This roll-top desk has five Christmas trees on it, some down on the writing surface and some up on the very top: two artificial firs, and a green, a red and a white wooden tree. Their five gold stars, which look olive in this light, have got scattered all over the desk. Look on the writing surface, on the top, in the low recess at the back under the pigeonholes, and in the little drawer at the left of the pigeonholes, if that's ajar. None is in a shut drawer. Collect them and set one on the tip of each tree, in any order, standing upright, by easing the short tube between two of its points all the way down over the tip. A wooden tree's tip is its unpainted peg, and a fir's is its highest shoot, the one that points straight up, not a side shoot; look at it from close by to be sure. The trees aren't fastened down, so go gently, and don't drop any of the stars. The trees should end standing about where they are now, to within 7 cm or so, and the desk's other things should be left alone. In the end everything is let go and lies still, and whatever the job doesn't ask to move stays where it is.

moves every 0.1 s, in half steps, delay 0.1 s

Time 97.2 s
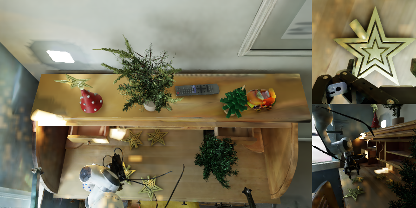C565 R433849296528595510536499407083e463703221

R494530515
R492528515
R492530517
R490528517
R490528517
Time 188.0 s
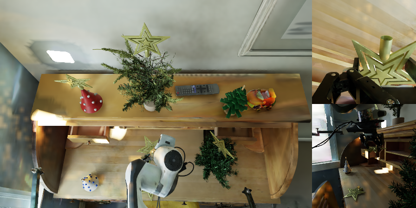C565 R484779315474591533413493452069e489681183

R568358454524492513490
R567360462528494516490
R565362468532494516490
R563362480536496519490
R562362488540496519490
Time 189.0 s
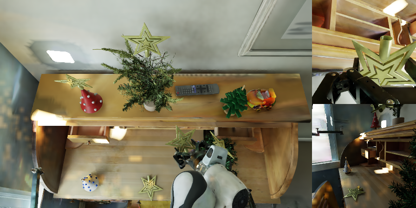C565 R517732313462562568411495455069e488681164

R568366551554498521490
R569368561554500519490
R572370570554500519490
R573370578554500517490
R574370582556500517490
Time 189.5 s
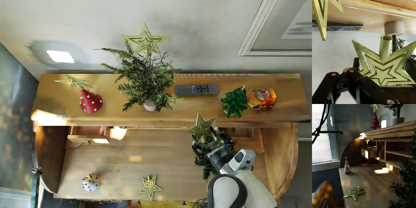C565 R533711321459533585409496458069e494680167

R578368587556500517490
R579368589556502515490
R581368589556502515490
R581366591559504514490
R572380582553504511490
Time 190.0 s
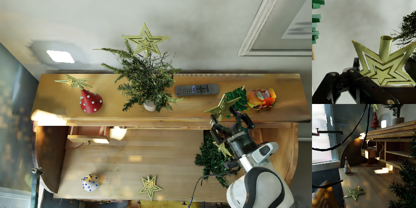C565 R549690335461500592408496461069e502680180

R561392572547504508490
R538422549534500502490
R518442531522500499490
R506456515517498496490
R499460506515498496490
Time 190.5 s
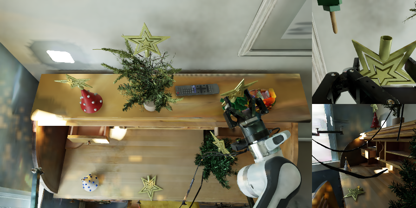C565 R557681344464484592407496463069e507682190

R496464501513498496490
R496466499512500498490
R496474501510500497490
R498484502506500499490
R498494502
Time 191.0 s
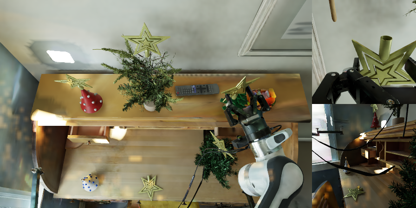C565 R556677344463480591407500462069e507683191

hold
hold
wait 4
R518496518
R535492539
R549490555500498500490
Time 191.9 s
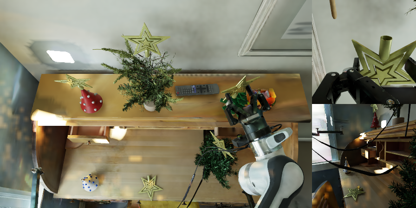C565 R558676345464479591407501463069e508683193

R555492562
R551494559
R546494550
R539496541
R534496531
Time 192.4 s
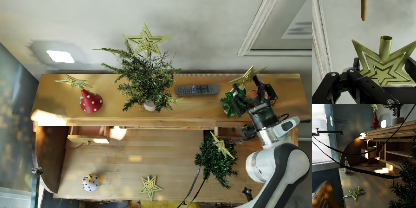C565 R565676354463479590407502462069e513687203

R531498524
R528498518500498502490
R524498513
R521502509
R518508504
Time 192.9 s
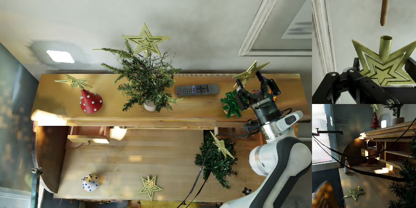C565 R568677358462479590408503462069e515690208

R514510502
R512506500
R510500497
R511496495
R511496495
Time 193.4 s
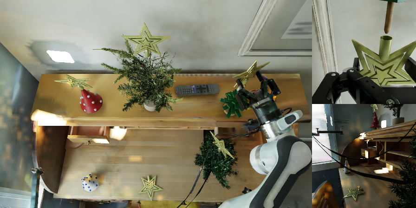C565 R569678359462480590408503462069e516691209

R511496495
R508498497
R504498499
hold
hold
hold
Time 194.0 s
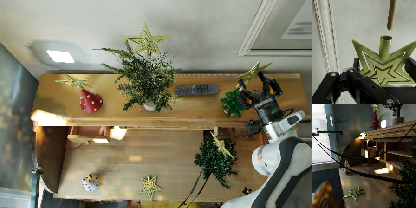C565 R570678358462479590408501462069e517691209

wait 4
R502504498
R501506496
R501512496
R499518496
R499518496
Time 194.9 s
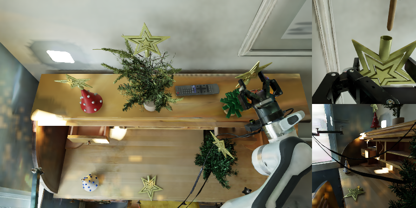C565 R570678358462479590408501461069e517691209

R497520496
R495522493
R495520493
R495520491
R495520491
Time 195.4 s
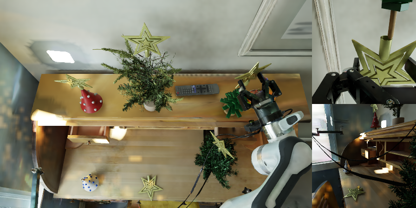C565 R570681359462480590408500461069e517692209

R495520491
R495520491
R495520491
R495520493
R495520493
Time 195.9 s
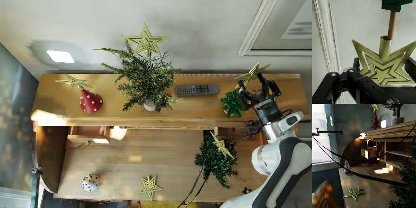C565 R570681359462478590408501461069e517692209

R495520493
R495520493
R495520495
R497520496
R497520496
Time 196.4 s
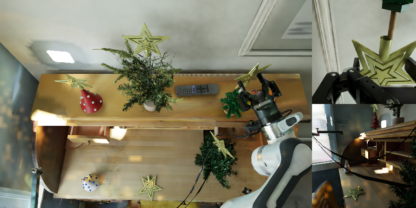C565 R570681358462478590408502461069e517691209

R497520496
R496520498
R496520498
R496514498
R496506498
R497498496
R495490495
R495490495
R495490495
R495490495
R495490495
R497490496
R496490498
R498494498
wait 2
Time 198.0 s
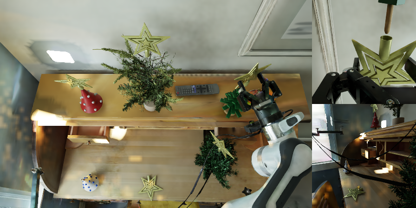C565 R570679357462479590408502461069e517691208

R500504502
hold
hold
hold
hold
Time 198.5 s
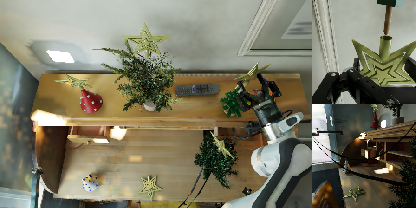C565 R569680358462479590408501461069e517691208

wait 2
R502500500
R502504500
R502508500
R502512500
R502514500
R502514500
R502514500
R502512500
R500508500
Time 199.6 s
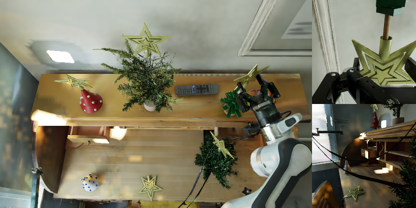C565 R570682358462480591408499462069e516691208

R500504500
hold
hold
hold
hold
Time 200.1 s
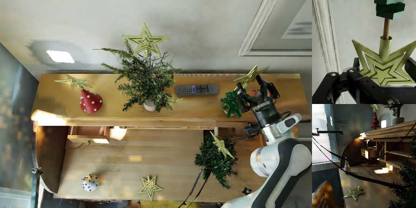C565 R570683358462480591408500462069e516691208

hold
hold
hold
hold
R502510500
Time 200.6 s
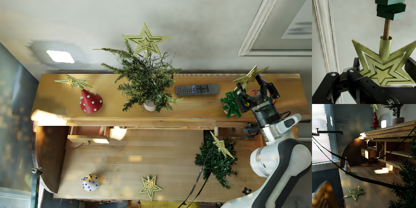C565 R569683358462479590408501462069e516691208

R504518501
R504524502
R504520502
R504518502
R504518501
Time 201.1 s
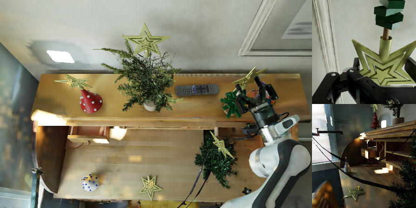C565 R569686358462479590408501462069e517691208

R504518501
R506520501
R506516501
R506510501
R506508501
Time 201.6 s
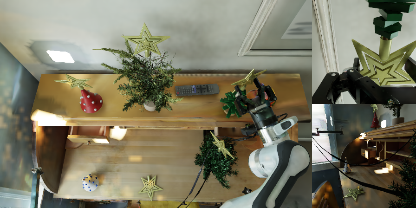C565 R569688358462479590408501462069e517691208

R506508501
R506508501
R506508503
R506508503
R506508503
R504508502
R504508502
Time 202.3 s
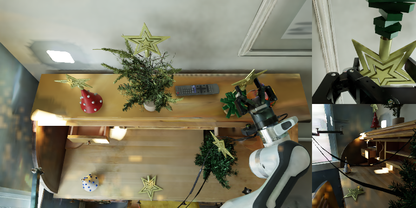C565 R570688357462478590408501461069e517691208

R503510504
R503510504
R503510504
R501508504
R501506504
R501504504
R502504502498500500514
R502504502498500500514
R502504502498500500514
R500500502498500500508
R494484499
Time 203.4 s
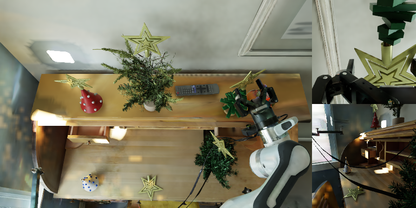C565 R571692358462480590408500462083e517692209

R490476497
R490476497
R493482495
R493490495
R494496497
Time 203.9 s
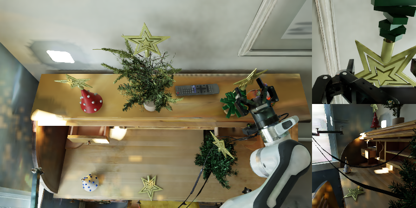C565 R570688358462479590408502461083e517692209

hold
R503504490
R508504483
R514504468
R518504454
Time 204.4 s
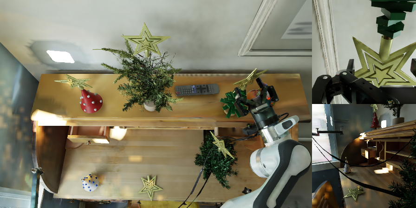C565 R570688357462479590408502461083e517691208

R509506443498498498500
R498508437497494496500
R470514434492490487500
R448520433488486480500
R428524434487484474500
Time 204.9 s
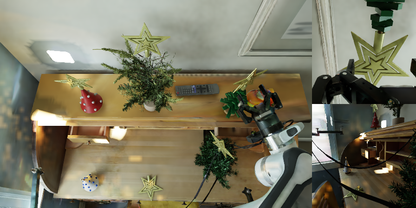C565 R570690349458486590409506459083e516688203

R415524437485482472500
R420524445487484474500
R416526449487484472500
R412530448487484472500
R419528453489484474500
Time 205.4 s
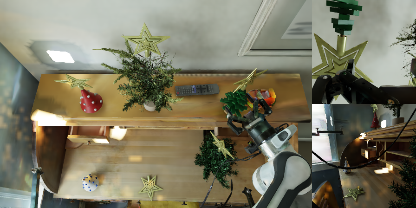C565 R556694341448505585416516448083e511684195

R418530451489484472500
R416532451488484470500
R421532455489484472500
R419536455490484470500
R421540455490484470500
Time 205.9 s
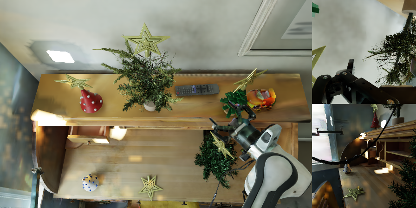C565 R541699333442523578426524437083e506682187

R427540460489484472500
R427544460489484472500
R425548460490484470500
R428548460489484472500
R427552460489484472500
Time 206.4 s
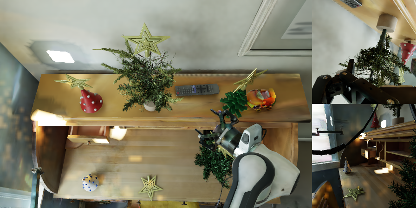C565 R527707327439541568439530427083e502680181

R427556460489482472500
R430556463491484475500
R430560463491482475500
R430562463491482475500
R430564463489482472500
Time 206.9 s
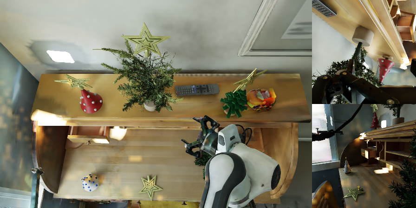C565 R514717321441557557453533418083e498680176

R432568463491480473500
R432570463491480475500
R434572463491480475500
R453554472494486483500
R455556472494484483500
